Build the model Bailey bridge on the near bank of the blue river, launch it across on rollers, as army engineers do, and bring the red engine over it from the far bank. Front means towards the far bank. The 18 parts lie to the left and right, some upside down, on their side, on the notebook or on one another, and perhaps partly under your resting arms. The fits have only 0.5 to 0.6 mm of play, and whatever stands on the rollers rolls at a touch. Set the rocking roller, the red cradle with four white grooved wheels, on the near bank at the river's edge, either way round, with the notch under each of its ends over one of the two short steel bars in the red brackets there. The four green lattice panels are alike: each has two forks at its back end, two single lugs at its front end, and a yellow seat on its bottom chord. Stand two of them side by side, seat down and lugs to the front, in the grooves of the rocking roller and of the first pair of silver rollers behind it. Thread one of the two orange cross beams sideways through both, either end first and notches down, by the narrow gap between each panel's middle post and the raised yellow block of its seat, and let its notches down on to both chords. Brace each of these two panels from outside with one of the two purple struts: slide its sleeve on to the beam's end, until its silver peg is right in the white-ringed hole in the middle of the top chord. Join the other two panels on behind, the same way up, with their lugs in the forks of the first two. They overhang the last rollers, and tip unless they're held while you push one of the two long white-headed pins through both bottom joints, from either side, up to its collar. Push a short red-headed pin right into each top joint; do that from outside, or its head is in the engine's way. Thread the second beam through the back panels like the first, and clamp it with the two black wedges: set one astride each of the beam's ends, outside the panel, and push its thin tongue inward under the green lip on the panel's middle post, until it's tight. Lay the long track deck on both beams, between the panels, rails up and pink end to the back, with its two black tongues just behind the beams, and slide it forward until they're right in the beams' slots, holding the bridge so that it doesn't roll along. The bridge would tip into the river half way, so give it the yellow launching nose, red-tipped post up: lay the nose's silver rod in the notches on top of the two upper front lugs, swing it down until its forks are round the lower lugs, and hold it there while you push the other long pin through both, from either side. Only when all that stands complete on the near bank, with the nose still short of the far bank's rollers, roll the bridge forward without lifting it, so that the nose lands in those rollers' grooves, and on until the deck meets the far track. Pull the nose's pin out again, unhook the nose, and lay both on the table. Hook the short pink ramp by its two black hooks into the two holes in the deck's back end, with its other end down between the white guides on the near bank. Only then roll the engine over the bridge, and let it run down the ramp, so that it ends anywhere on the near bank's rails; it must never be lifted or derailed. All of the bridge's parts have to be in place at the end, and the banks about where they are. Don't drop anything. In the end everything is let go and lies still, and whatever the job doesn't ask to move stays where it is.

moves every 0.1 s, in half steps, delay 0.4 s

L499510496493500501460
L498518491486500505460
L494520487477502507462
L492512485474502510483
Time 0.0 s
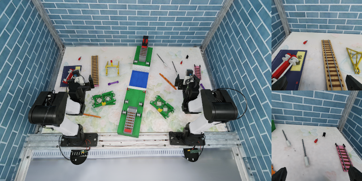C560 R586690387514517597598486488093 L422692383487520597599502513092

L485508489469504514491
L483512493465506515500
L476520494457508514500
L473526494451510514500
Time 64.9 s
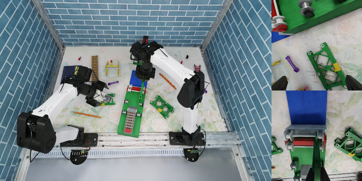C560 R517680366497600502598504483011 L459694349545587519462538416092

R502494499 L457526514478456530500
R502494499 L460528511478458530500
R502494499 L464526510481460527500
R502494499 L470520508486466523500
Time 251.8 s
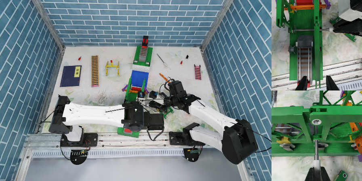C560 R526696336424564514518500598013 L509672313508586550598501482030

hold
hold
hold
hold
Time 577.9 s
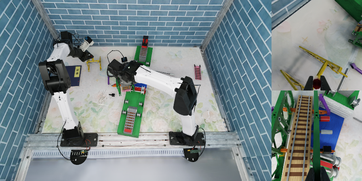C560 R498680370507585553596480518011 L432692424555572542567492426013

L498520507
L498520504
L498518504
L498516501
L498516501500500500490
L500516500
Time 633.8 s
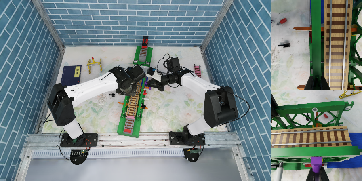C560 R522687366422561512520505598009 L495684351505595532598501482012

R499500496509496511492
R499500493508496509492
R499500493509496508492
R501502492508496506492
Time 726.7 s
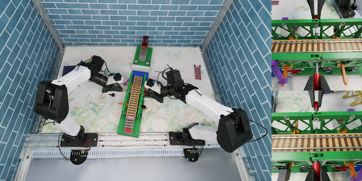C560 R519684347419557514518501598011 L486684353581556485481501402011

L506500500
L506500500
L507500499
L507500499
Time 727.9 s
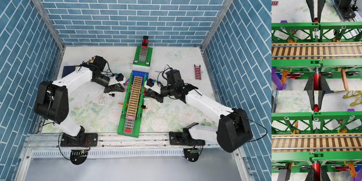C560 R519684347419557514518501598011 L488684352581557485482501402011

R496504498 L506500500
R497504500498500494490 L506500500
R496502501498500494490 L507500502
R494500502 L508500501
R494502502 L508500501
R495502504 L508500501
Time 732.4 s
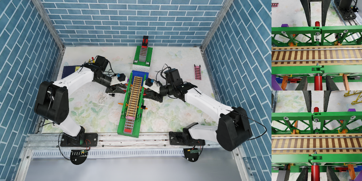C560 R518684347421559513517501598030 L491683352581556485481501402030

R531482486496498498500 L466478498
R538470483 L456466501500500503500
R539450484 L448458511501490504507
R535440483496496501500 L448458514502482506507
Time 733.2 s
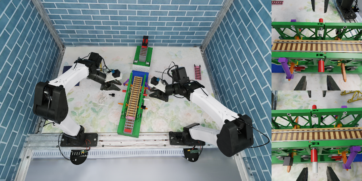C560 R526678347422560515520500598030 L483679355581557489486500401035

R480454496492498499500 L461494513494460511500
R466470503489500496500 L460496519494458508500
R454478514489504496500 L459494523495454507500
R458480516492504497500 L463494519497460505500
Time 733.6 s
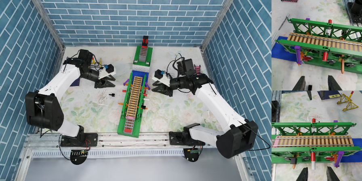C560 R527663347421559517518497598030 L476671357581559503504500400036

R452488521492506494500 L463486522500460503500
R452496524492508494500 L463488522501460502500
R444502525491506492500 L463492522498460501500
R463504522493508492500 L472494517501470502500
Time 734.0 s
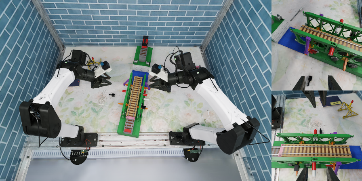C560 R521655348420558514515498599030 L470669359577561517524496403036

R469506522495508494500 L476494518503474500500
R472508519496506493500 L476498515503476500500
R469510519496504493500 L478498514504478502500
R470512518496504493500 L481494514505480503500
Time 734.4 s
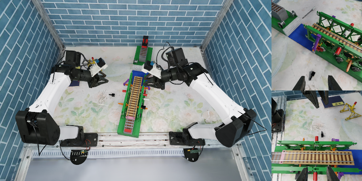C560 R514654349422561511515501599030 L466667362574560528539495408036

R473514515495504494500 L482494513505482503500
R475512514495504494500 L479496513504482502500
R475512514495504494500 L479496513504482502500
R474512512496504493500 L481496511504482502500
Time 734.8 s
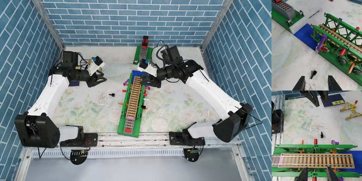C560 R510654351423563511516502599030 L463666363573560534547493412036

R481512509495504494500 L485498510505486503500
R488510508496504495500 L488500508505488503500
R492510507496504495500 L490502506507490505500
R492510507496504495500 L490502506507492505500
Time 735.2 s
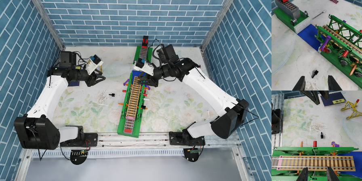C560 R507655352425565510516503599030 L462665364571559538552492415036

R492510507497504497500 L491500508507492505500
R491510505 L492498507505494503500
R493510504 L494500505504496502500
R495506504
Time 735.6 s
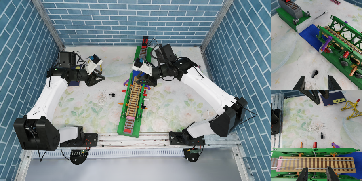C560 R506655352425566510516503599030 L461665364570559540555492417036

R498502504
hold
hold
hold
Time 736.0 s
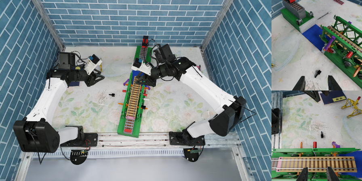C560 R506656352426567510517504598030 L460664365568559544557495418036

R473512508498498494500 L487492506500486494500
R447524515494498487500 L472484514502470490500
R451522514494498487500 L475484514502472490500
R452530512493500482500 L470478521504468486500
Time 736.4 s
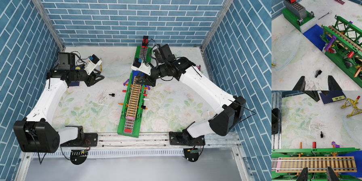C560 R505656353427567510518504598030 L460665365568559544557495418036

R455532513493502480500 L466476527503462482500
R444536515492500478500 L457476530503456479500
R444552515492500475500 L455470531505454475500
R452560512492500473500 L455466534509454471500
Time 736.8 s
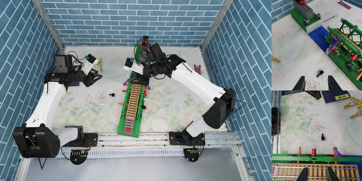C560 R497659355430571507515506599030 L456663366565556552566494425036

R457558511492500473500 L454468535509454468500
R458556510495500473500 L455466534511454467500
R461558510495500473500 L454462535512456465500
R467562508495500473500 L455460534517458464500
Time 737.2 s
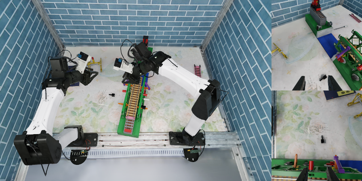C560 R487665358436577504515506599030 L450660369557549566579487441036

R468564506495500473500 L454460535518458463500
R473568505496498471500 L455460534520460462500
R476568505498498473500 L454456532523462459500
R477570504498498473500 L453454531524464458500
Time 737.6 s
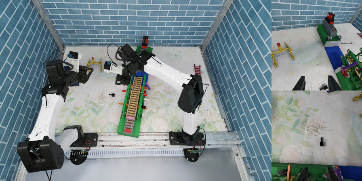C560 R477673361445583503514506599030 L443658373548539579588475459036

R481572503500498473500 L454452530526464456500
R483576505500496473500 L456450528528468457500
R484580503500496473500 L457448527531468457500
R486584505503496476500 L456450525533470455500
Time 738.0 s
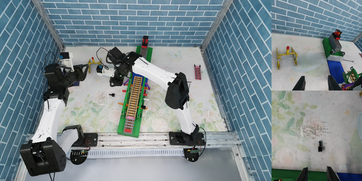C560 R469683363454589502513505599030 L437656376537526589588460475036

R488584505503496479500 L457454524531472457500
R500562500503498482500 L468460518525480468500
R498550501502498485500 L471460515526482469500
R503546500502496487500 L474462512526484469500
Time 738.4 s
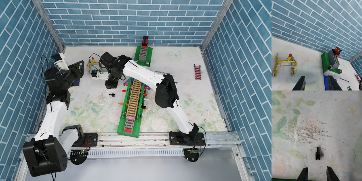C560 R463693365462592503512502599030 L431653379526511596581444484036

R504536499502496490500 L479474510521488476500
R510536494498496489500 L479476510524488473500
R512536492498496489500 L477472510527488471500
R513536491496496490500 L475476511531486465500
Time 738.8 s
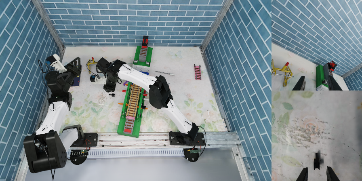C560 R461703365468595504512499599030 L427650381517497598571432485036

R511530491496496490500 L475474508531486462500
R511526491496496490500 L480474504532488464500
R511526491496496490500 L484474500532490467500
R512522492496496493500 L490476498526492478500
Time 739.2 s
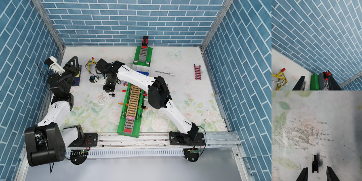C560 R460705366470595505512498599030 L423650383510488599562423484036

R513518491496496493500 L495480497521494482500
R512514492496496493500 L496484498518496484500
R512514492496498493500 L498494501514498488500
R510512494498498494500 L500502503508498491500
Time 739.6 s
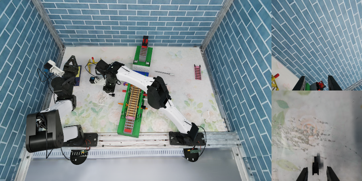C560 R460707365471596505511498599030 L420651385501478597549415480036

R505506496 L503502503505500493500
L504498502
L504502502
L504502502
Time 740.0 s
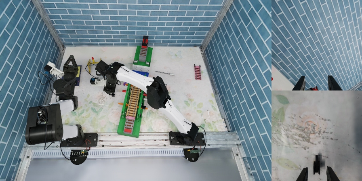C560 R461708365473596503510499599030 L419651385498472596543413475036

L503504503
L504504505
L504502505
R498496501 L503504503
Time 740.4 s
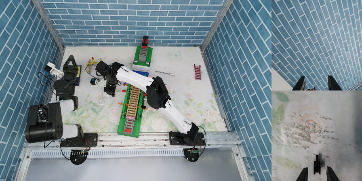C560 R462709364474596503510499600030 L419650384497470595542413474036

R498496501 L501500502
R498494501
R498494501
R498496501
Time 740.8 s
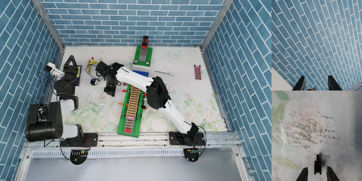C560 R462709364474597503510500600030 L419651385497470595541413474036

R498496501
R498496501
R494500502501502504500
R490506506
R487518506
R484522509
R487524506
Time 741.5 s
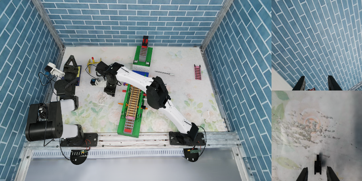C560 R462709364475597503510500600030 L419651385497470595541413474036

R491532502
R493536501
R493536501
R493534501
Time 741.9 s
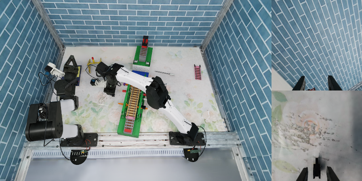C560 R461711365473596504510499600030 L419651385497470595541413474036

R493534501
R494534500
R494532500
R494532500
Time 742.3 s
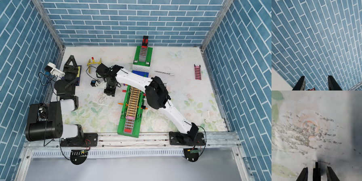C560 R461714365473596504510498600030 L419651385497470595541413474036

R497534500497500497500
R500534497496500495500
R499528498
R499520498
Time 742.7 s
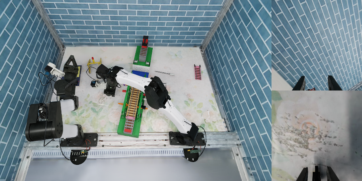C560 R460715365472596505510498600030 L419651385497470595541413474036

R497514500
R497512500
R497512500
R497510500
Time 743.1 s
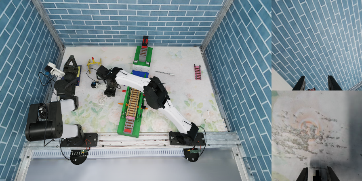C560 R461718365473596504510499600030 L419651385497470595541413474036

R496506501
hold
R497496500
hold
hold
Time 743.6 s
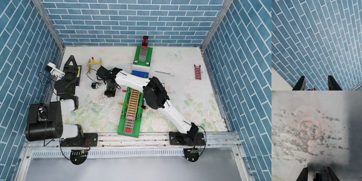C560 R461720365474597503509499600030 L419651385497470595541413474036

hold
R502498499500500500470
R502498499500502500470
R502498499500502500489
hold
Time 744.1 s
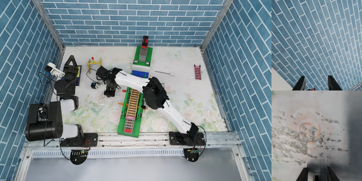C560 R460720365474596503509499600030 L419651385497470595541413474036

hold
hold
hold
hold
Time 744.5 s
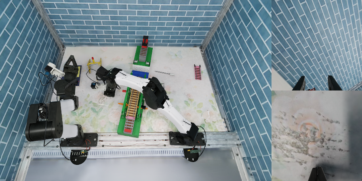C560 R460720365474596503510499600004 L419651385497470595541413474036

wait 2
R500488503500500503497
R497476505501500504497
R492448509505502512497
R489418515507504518497
R487412519509504519497
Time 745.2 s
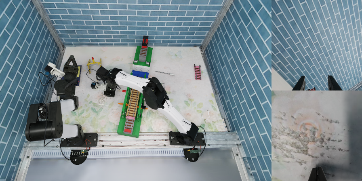C560 R460720365473596503510499599004 L419651385497470595541413474036

R477388525512506526497
R476378527512508532497
R474382525512508532497
R476378527510510536497
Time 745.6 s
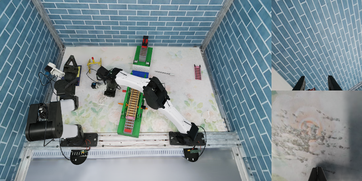C560 R460718364473596504511499599004 L419651385497470595541413474036

R477376531510512539497
R479384531507514539497
R481378536506516543497
R479372537507518547497
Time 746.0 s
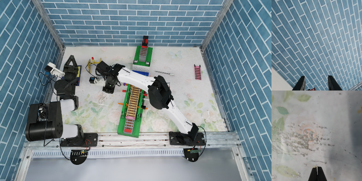C560 R458705366464593509514496599004 L419651385497470595541413474036

R481384533504516544497
R482376537504518550497
R482372540502522554497
R485394534503516546497
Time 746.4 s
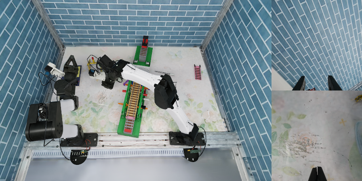C560 R457693369453587514522496598004 L419651385497470595541413474036

R485386537501518550497
R486380539499518554497
R493378541496520559497
R497368545494522563497
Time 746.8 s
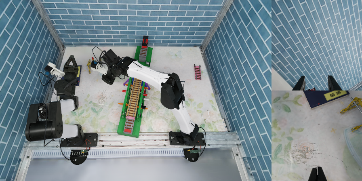C560 R457682372441579519532501595004 L419651385497470595541413474036

R501364544494520566497
R501364541494520569497
R505370536493516568497 L513500499500502500500
R509372535491514569497 L524500500500506500500
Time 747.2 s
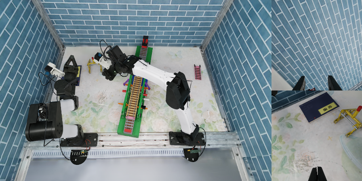C560 R457674376430568523541512590004 L419651385497470595541413474036

R515374532491512569497 L551500501500514500500
R521376527491510566497 L569500500500520500500
R514386519498506555497 L558500500500518500500
R516388515499502554497 L560500496501518502500
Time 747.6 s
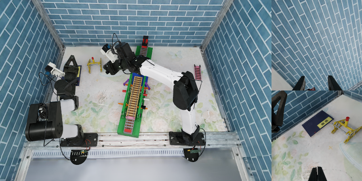C560 R460665381419552527547531583004 L421651385498470595541413473036

R522392510501500552497 L566500493501520502500
R526400509500500548497 L573500492500522500500
R533400508498500549497 L577500488500522500500
R538396504498498552497 L575500485500522500500
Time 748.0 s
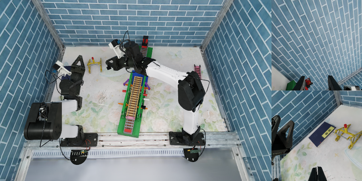C560 R464659385412537529545549574004 L431651385508470595538413469036

R538402501500496548497 L569500485500522500500
R544402496500496548497 L569500482500522500500
R549404492499494551497 L572500477500524500500
R549408486501492547497 L570500476500522500500
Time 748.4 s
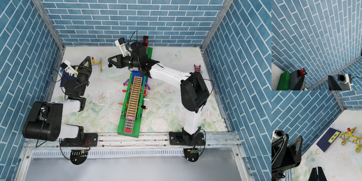C560 R468655386407524529538563568004 L444651384521470593533413464036

R555410481501490547497 L570500474500522500500
R560412474500488548497 L572500469500524500500
R557418471501488544497 L567500470500522500500
R559424467501488541497 L568500465500522500500
